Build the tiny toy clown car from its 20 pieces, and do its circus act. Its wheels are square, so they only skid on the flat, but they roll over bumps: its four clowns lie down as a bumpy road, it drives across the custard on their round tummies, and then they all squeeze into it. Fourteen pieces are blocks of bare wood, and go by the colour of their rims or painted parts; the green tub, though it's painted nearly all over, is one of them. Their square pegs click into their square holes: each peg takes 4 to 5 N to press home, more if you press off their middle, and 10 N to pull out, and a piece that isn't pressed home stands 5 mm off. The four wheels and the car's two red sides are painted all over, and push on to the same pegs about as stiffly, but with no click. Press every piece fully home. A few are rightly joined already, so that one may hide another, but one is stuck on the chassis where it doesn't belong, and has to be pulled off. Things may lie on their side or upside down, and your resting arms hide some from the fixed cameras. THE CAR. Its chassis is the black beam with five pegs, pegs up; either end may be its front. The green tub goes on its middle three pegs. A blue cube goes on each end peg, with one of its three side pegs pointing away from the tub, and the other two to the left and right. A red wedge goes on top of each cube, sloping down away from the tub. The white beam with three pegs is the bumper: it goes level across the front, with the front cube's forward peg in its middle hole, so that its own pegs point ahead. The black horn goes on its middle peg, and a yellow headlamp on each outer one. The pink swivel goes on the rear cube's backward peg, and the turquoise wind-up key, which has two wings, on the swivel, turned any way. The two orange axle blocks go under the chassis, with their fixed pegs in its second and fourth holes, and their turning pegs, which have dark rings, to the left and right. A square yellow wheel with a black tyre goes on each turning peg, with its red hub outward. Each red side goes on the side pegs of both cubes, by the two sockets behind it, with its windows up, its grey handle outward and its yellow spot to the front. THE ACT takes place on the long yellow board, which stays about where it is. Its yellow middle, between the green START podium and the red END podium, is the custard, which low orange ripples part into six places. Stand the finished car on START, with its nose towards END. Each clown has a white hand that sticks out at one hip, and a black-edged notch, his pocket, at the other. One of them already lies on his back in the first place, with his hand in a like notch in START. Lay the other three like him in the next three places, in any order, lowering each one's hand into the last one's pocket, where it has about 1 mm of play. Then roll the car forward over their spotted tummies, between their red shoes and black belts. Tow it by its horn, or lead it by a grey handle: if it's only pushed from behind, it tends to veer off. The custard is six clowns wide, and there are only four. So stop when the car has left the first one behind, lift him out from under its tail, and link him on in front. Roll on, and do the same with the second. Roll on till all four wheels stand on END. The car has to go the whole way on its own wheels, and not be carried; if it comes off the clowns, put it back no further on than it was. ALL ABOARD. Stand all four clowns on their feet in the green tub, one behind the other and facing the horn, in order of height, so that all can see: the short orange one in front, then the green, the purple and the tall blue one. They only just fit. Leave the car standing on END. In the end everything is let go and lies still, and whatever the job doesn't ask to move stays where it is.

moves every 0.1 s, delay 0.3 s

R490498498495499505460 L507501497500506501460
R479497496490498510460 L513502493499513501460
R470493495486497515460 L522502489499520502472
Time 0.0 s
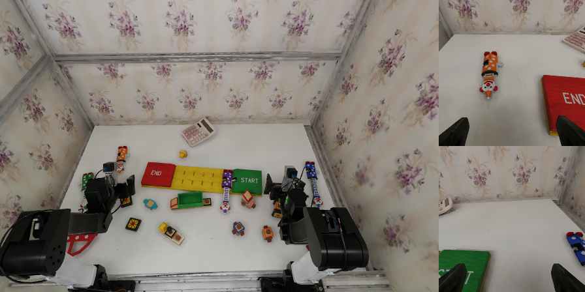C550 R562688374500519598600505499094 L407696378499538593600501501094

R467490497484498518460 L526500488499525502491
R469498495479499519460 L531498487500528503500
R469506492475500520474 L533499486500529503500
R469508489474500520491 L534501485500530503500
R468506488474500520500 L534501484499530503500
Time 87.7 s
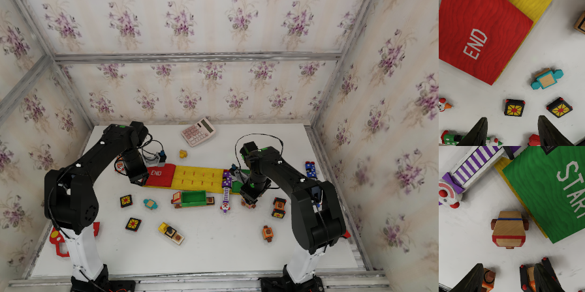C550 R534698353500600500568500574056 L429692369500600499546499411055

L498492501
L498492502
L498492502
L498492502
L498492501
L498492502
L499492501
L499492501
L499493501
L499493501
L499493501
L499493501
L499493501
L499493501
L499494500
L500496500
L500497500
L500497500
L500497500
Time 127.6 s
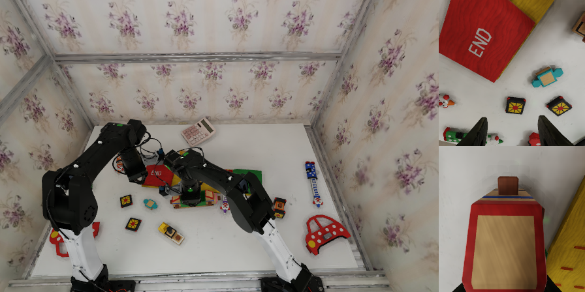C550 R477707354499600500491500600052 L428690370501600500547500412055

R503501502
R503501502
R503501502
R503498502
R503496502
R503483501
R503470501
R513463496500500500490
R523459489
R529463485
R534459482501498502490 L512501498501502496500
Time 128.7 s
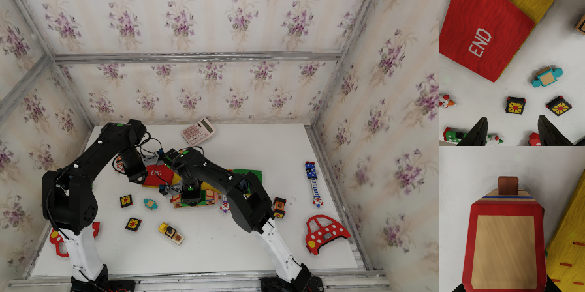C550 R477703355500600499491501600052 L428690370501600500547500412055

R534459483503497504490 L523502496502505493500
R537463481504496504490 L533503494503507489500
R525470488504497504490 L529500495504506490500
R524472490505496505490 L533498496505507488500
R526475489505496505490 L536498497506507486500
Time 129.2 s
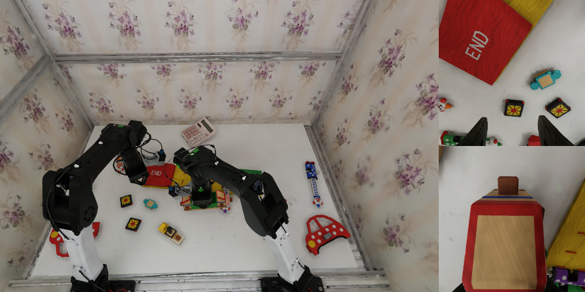C550 R492697346504600495492505600052 L431691368504600500545498411055

R536475483504496504490 L542500496507509484500
R526474489504496504490 L535499497506507487500
R524473490505496505490 L536498498506508486500
R527476487504496504490 L538497500507508485500
R537478480503496502490 L543499497507509484500
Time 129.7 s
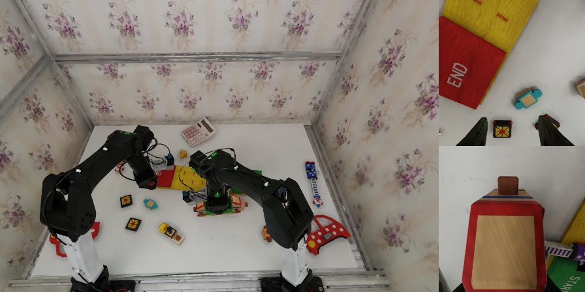C550 R504692340503600496491505600052 L443693365517598502537495407055

R528478486503496503490 L536497498506508486500
R529478485503496503490 L537496498506508485500
R532480483503495502490 L539496499507508484500
R539480478502495501490 L543497496507509483500
R530481483502496501490 L536496498507507486500
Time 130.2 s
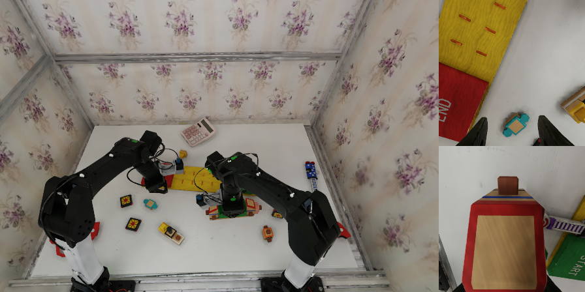C550 R514688335502600497490503599052 L454694363530595504530494405055

R530482482502496501490 L538495498507507485500
R533486480502495501490 L540494499507507483500
R541487476501495500490 L545495497507508481500
R532486481502495501490 L537493498506507485500
R525495484502495500490 L541492497507508483500
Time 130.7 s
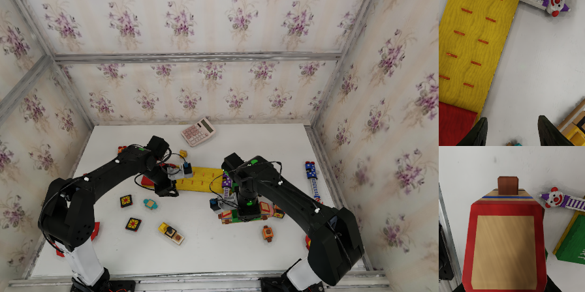C550 R525684330501600498489502599052 L465695360543590505521495402055

R522506485501495500490 L545492498508508481500
R521510486501495500490 L545494496507508481500
R514510493503496501490 L550493495507509480500
R505510500505496502490 L553492496508510478500
R500510503505496502490 L549494497507509479500
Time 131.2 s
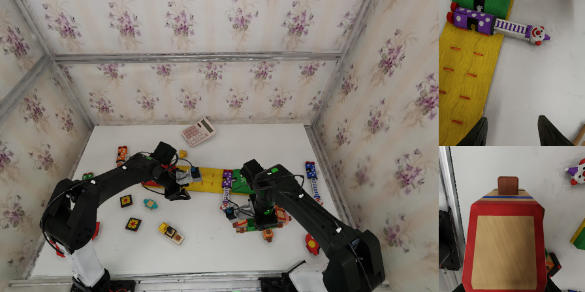C550 R537685322502600496488504599052 L477697358557582505512498401055

R500508504505497502490 L550498495506510479500
R499505505505497502490 L551500495506510479500
R499504504505498502490 L548502495505510481500
R500500503504498502490 L549501493506510480500
R500497503504498502490 L550498494506510478500
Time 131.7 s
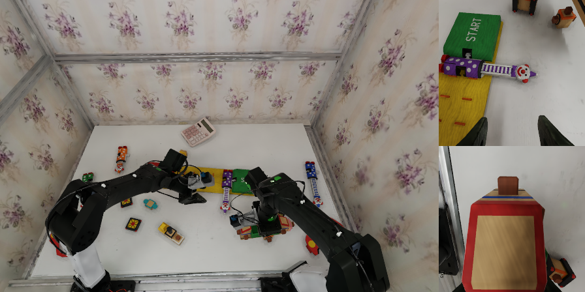C550 R539691320502600496486505599052 L494696355574568503501504400055

R500495503504498502490 L546497493506510480500
R500495502504498501490 L544497493506509481500
R501495501503498501490 L539495494506509482500
R501495500503498501490 L534495495505508484500
R501495500503498501490 L525496496504506487500
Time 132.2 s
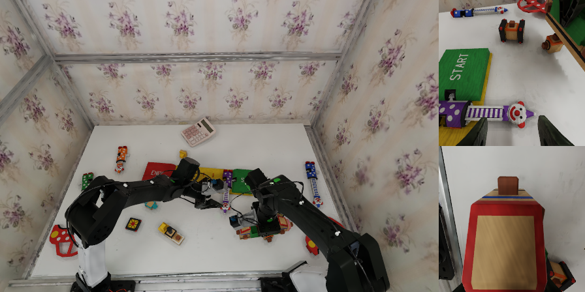C550 R539693321501600497486503599052 L510698351585552497491509401055

R501495500503498501490 L522494497504505489500
R501495500503498501490 L520493497504505489500
R501495500503498501490 L520495496503505490500
R501495500502498501490 L518497497503505491500
R501496500 L517496497503504492500
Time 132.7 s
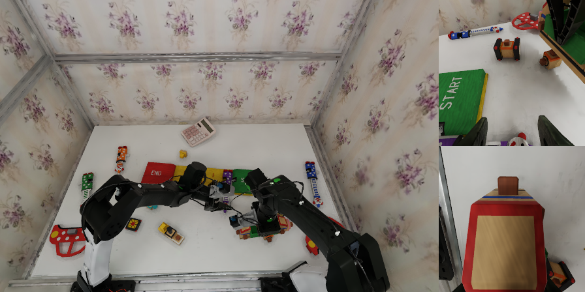C550 R539693321501600497486503599052 L518698350591541494487514402055

R501498500 L517494498504504492500
L518493498504504492500
L517493499503504492500
L514494499503504493500
L510494500503503494500
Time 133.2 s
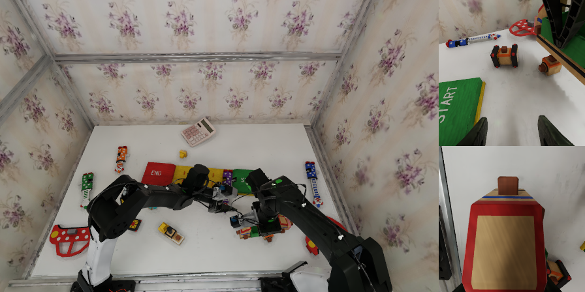C550 R539692321500600499484501599052 L522699348593536492485516402055

L509494500503503495500
L508495499502503496500
L508496499502502496500
L508496499502502496500
L507497499502502496500
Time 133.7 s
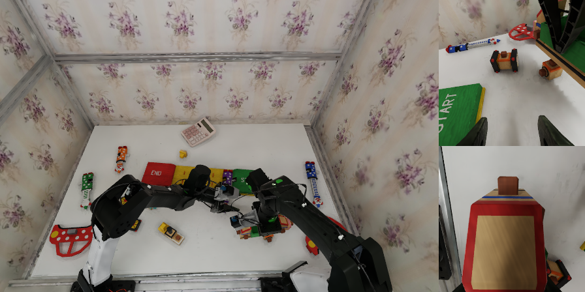C550 R539692321500600499484501599052 L524698348594534491484518403055

L507497499502502496500
R499499501 L507498499502502497500
R499499501 L507498499502502497500
R499499501 L507498499502502497500
R499499501 L507498499502502497500
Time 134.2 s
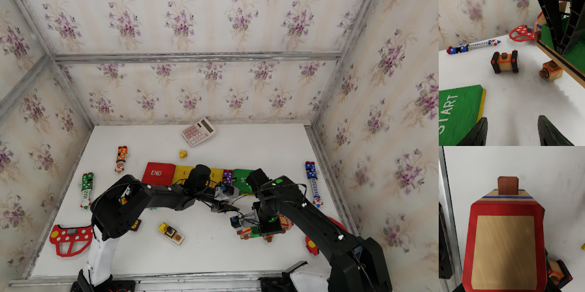C550 R540692321500600499484501599052 L524698348594533491484518403055

R499499501 L507498499502502497500
R499499501 L507498499502502497500
R499499501 L506498499501502497500
R499499501 L504498500501502497500
R499499501 L502498500
L501497500
L501498501
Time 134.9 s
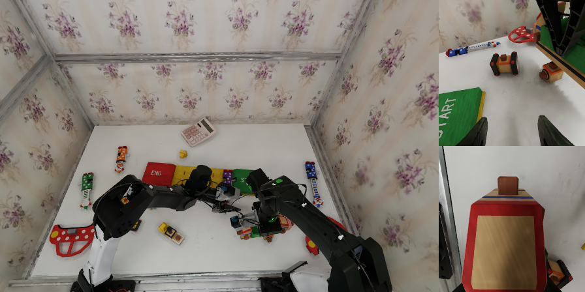C550 R540692321500600499484501599052 L526698348594532490483519403055

L501498501
hold
R498502501502500501490
R497504501503500502490
R497506501504500502490
R497510501504500502490
R498511499
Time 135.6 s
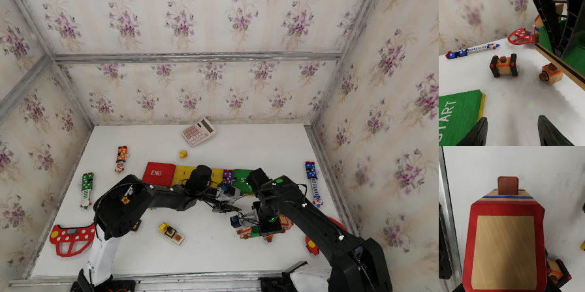C550 R539692321500600500484500599052 L526698348595531489482520404055

R499510499
R500508499
R500507498
R501507497
R501507497
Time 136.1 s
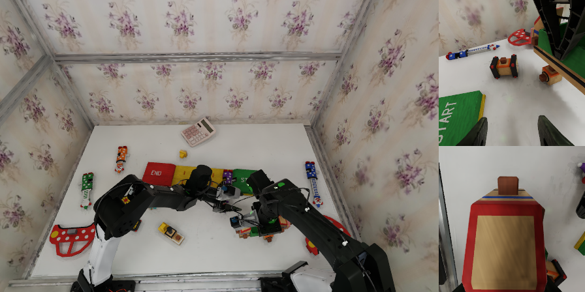C550 R539692322498600504483496598052 L526697348595530489482520404055

R501507497
R501508497
R501508497
R500506498
R500505499
R500504499
R500504499
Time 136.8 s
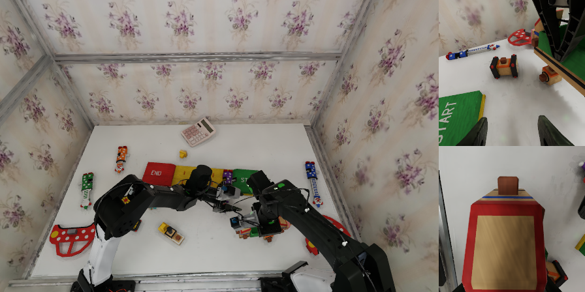C550 R539693322498600504484496599052 L526697348595530489482520404055

R500504499
R500504499
R500504499
R500504499
R501504499
R501503499
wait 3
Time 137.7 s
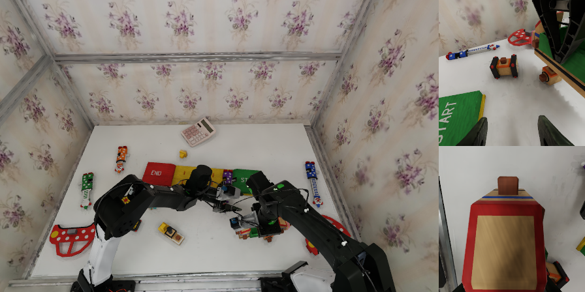C550 R539694322498600504484496599052 L526697348595530489482520404055

hold
hold
R501500501
hold
hold
hold
hold
hold
R500501501500501500490
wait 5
R500500500
R500503499498500499490
R501506498496500498490
R501508497495499497490
R501509497495499497490
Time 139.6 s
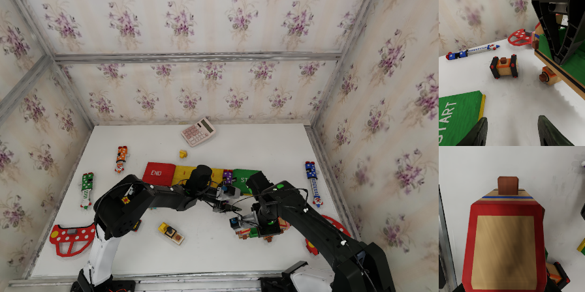C550 R539694322498600504484496599052 L526697348595530489482520404055

R501509497495499497490
R502509497494500497490
R502510496494500497490
R503510495493500496490
R503508494494499497490
